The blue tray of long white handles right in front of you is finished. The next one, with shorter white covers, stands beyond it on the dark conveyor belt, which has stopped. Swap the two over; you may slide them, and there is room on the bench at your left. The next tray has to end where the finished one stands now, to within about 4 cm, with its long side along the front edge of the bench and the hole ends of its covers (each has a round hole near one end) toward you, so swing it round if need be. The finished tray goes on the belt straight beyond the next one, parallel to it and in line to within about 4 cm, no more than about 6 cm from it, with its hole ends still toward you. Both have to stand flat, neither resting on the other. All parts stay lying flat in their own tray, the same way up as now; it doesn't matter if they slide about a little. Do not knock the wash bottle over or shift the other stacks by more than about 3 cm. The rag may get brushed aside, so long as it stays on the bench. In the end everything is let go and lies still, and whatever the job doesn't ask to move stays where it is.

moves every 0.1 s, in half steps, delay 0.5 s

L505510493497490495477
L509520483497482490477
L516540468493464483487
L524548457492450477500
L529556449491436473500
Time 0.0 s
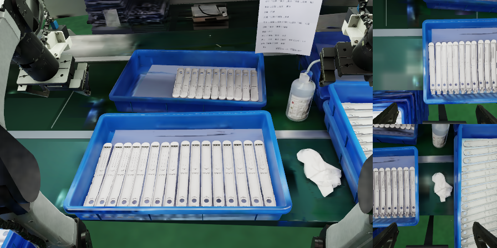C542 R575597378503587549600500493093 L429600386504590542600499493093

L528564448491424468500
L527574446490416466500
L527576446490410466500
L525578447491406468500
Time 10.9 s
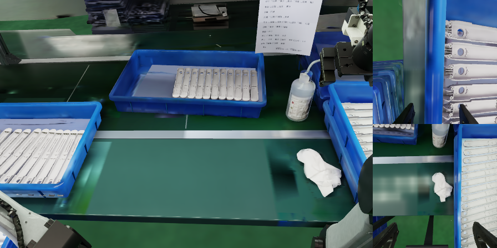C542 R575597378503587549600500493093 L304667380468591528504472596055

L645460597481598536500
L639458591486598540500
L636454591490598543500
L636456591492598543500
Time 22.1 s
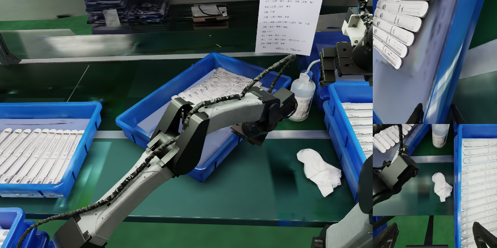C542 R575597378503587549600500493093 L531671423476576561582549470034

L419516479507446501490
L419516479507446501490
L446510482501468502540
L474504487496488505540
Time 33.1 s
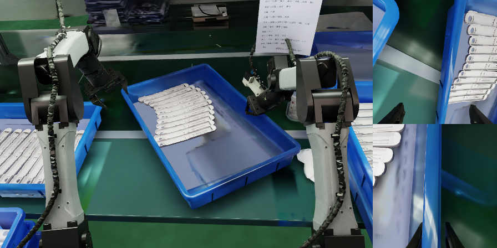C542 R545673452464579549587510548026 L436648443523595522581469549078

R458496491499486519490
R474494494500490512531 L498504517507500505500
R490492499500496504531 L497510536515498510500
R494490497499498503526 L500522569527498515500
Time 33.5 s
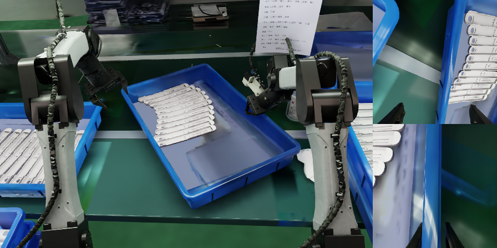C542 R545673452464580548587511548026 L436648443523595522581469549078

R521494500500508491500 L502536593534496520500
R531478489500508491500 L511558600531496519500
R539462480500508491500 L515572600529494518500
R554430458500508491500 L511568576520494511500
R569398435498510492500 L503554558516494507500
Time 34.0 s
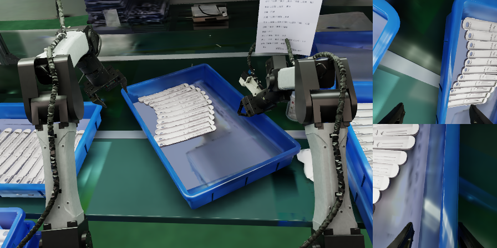C542 R540673451456577546584516552056 L434647446520594527582469548078

R572374404499514489500 L502546547512496505500
R567364384499516487500 L504548544509498504500
R554388373497518483500 L509554543505498502500
R554420380495522480500 L512554541
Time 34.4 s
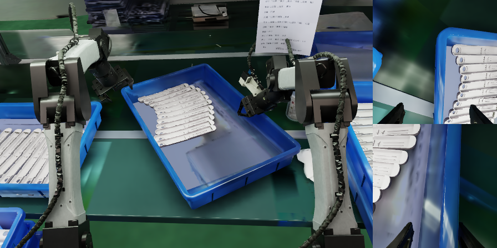C542 R541672450455577546583516554056 L436655459512591540584469544078

R553462403492524477500 L513542534
R555488423491526475500 L513532527
R558500456493526476500 L511514519
R560504475494526478500 L509504516
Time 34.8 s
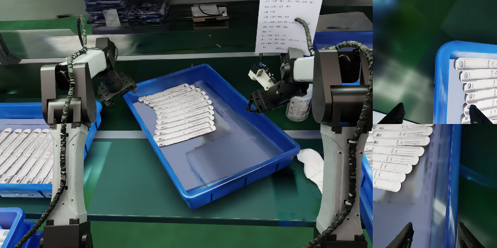C542 R545656436454576545582518554057 L436664466509589544584469545078

R559500490497526479500 L508500509
R558498493497524479500 L508500509
R558498493499524478500 L508502507
R558498493499524478500 L508502507
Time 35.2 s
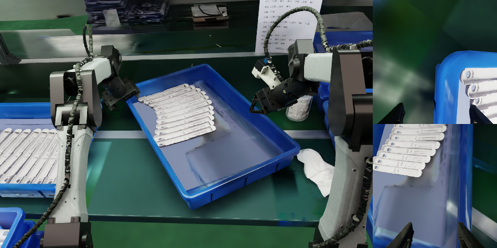C542 R544647422454577544582518554057 L436671470509589544584469545078

R552498494499522478500 L507502505
R544500500499518482500 L505504504
R538506502498514485500
R529512502498510488500
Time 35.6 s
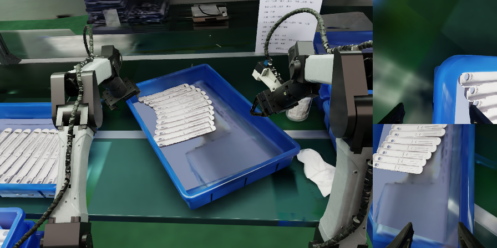C542 R544648421455578544583518553057 L436671471509589545584469545078

R519510501499506489500
R510506501499504494500
R503504501
hold
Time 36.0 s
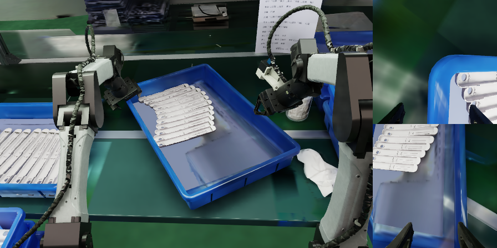C542 R548646420461579546586514548057 L438672471509589546584468544078

hold
hold
hold
L503498501500502500460
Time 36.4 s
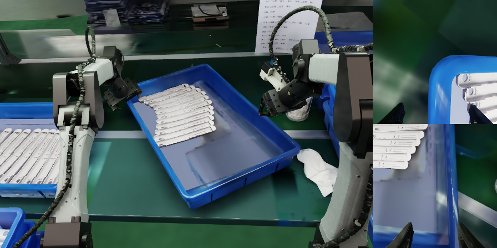C542 R551647420467582547589511545057 L438672471509589545584469544078

L505498502500502500460
L505500502500502500460
L503504498498502501461
L504508495498502501470
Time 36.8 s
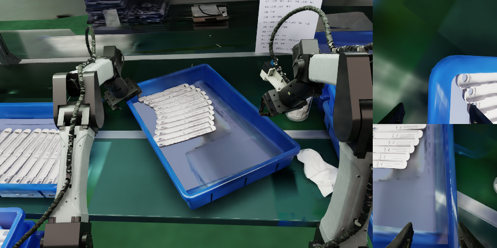C542 R551647420467582547589510544057 L438672471509589546584469544079

L502508495497502502475
L502508495497502502475
L502508495497502502475
L508444518512502505490
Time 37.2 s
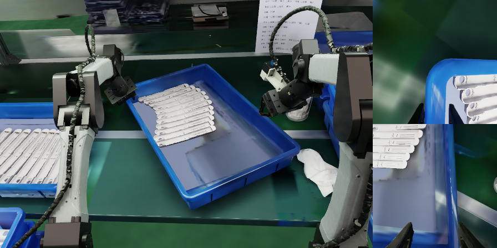C542 R551647420467582547589510544057 L438671472509588547584468544028

L516378544526502509490
L480346546531484510490
L444322543538466511490
L407352527537450504490
L382372514535438501490
L395376493533432497490
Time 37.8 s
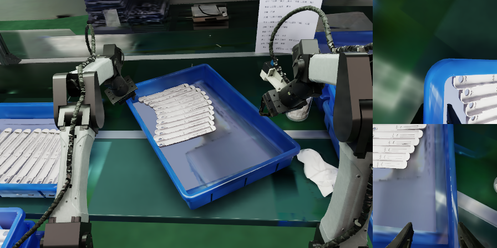C542 R551647420467582547589510544057 L438670472509588546584468544026

L411376477533428493490
L450394436525440495490
L490412402518454495490
L478420377517456502490
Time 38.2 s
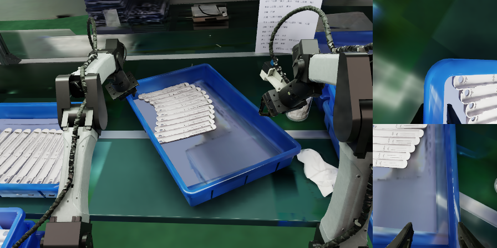C542 R551647420467582547589511544057 L438667472505589546585472545026

L460428364515456510490
L459430367519448505490
L459432374524442502490
L467436376528440500490
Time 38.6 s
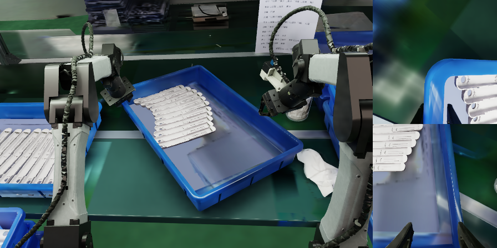C542 R551647420467582547589510545057 L435667462500589545580473553027

L472440378530438499490
L479444378530438499490
L483450376530438499490
L482452379533434497490
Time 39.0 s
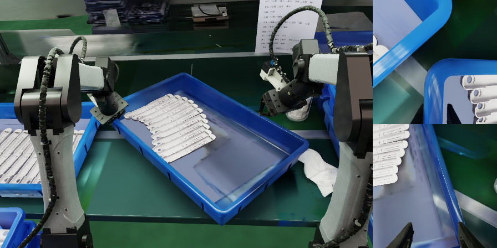C542 R551647420467582547589510545057 L430666437487590541570479568027

L478454379535430496490
L477454382538424494490
L471456383541418495490
L473460391543414494490
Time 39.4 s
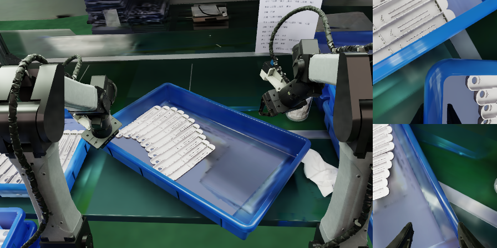C542 R551647420467582547589510545057 L428666411477590536557483580027

L470462395544410496490
L469466412540410498490
L464470424539410501490
L460472445536414503490
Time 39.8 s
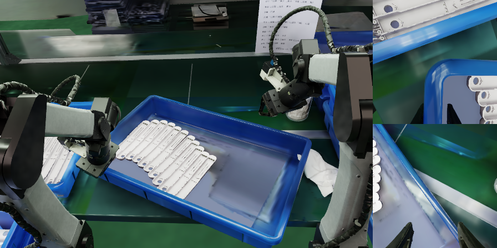C542 R551647420467582547589510545057 L429666385470591530542484589027

L457474460537418504490
L454476480537426504490
L452478493538432506490
L458480508540444505490
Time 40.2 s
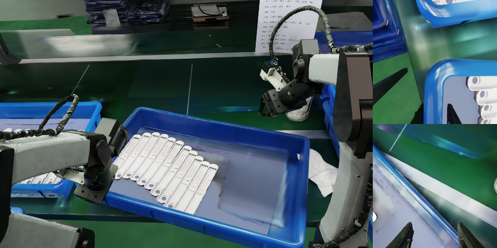C542 R551647420467582547589510545057 L433666366469591527528482594027

L467480519539452503490
L474498515538462502490
L480516509538472502490
L480524502534472499490
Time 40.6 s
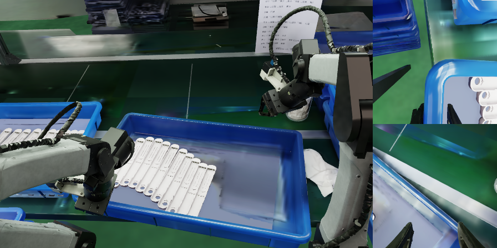C542 R551647420467582547589510545057 L433666359466591523518483597027

L481520499529472498490
L481504504524472498490
L480502502520472498490
L480502502518472499490
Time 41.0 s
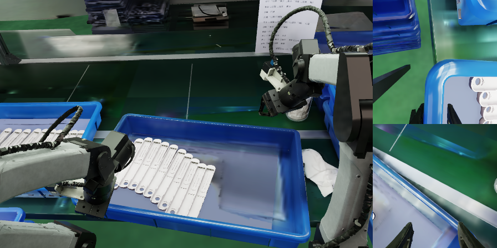C542 R551647420467582547589510545057 L433668358466591524516481597027

L480502502518470499490
L480502502518470499490
L480500502520472498490
L480502502518472499490
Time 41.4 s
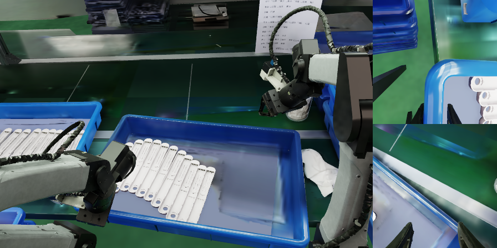C542 R551647420467582547589510545057 L433671357466590528517476596027

L482502501518472499490
L482502501516470500490
L480500502518470499490
L480500502518470499490
R511504487494508501511 L481500504518470499490
R522506474488516502510 L480500502517470497490
R540512450475532505506 L481500504517470497490
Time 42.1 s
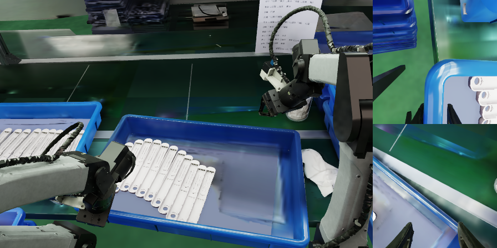C542 R551647420467582547589510545057 L433671357467590529517475595027

R557514431466546505500 L480500502517470497490
R573514410457560506500 L482502501515470498490
R578516398453566506500 L482500501517470497490
R574522399452566504500 L480500502517470497490
R565530403454562503500 L480500502517470497490
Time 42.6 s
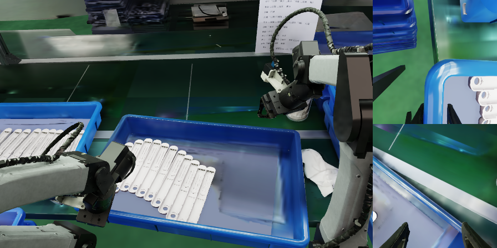C542 R552649418467583545590513541066 L433671357467590529517475595027

R543534425463548500500 L482502501515470498490
R528534445474536499500 L482502501515470498490
R515538473485522497500 L482502501515470498490
R505546493493512495500 L481500504517470497490
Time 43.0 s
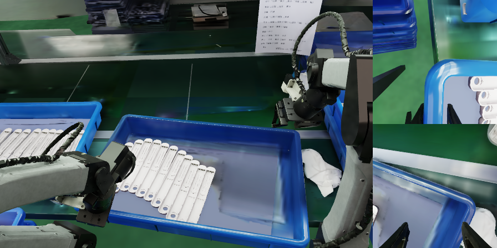C542 R562653406474590536597523511067 L433671357467590529517475595027

R502554508497506495500 L481500504518470499490
R501562513497504495500 L483500503518470499490
R501554513 L481500504517470497490
R499542514 L481500504517470497490
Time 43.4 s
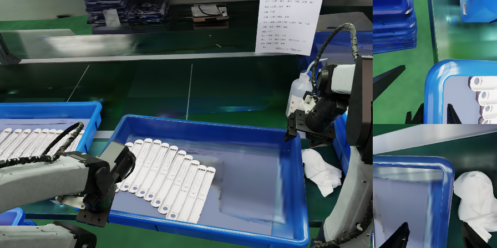C542 R567659396479595524596525485067 L433671357467590529517475595027

R501522511 L483500503517470497490
R501512506 L483500503517470497490
R503506501 L481500504517470497490
R503506498 L481500504517470497490
